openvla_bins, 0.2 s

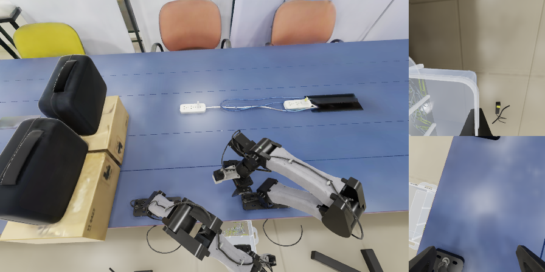R 100 192 750, -42 66 62, -32 -75 58, 92. L 152 483 751, 14 36 92, 4 93 -37, 2. Camera 835, -3 -53 -84

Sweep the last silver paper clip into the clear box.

128 123 130 131 135 133 255 128 128 128 128 128 128 0
